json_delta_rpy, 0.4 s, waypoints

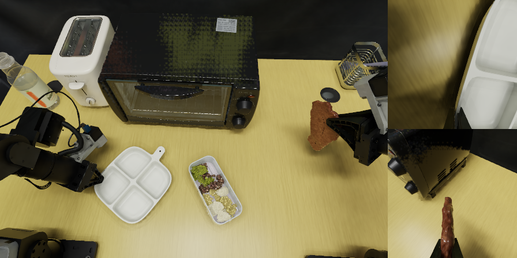R 278 -263 176, 65 51 -56, 61 -79 -2, 10. L 176 264 20, 6 -35 -94, -29 -90 31, 5. Camera 53 -1 555, 46 5 -89, 5 -100 -3

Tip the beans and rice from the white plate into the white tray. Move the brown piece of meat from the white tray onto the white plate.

{"right": {"position": {"x": 0.0, "y": 0.1, "z": 0.1}, "rotation": {"roll": 0.1, "pitch": 0.0, "yaw": 0.1}, "grip": 0.00}, "left": {"position": {"x": -2.3, "y": -1.8, "z": -1.8}, "rotation": {"roll": -0.4, "pitch": 0.5, "yaw": -1.1}, "grip": 0.00}}
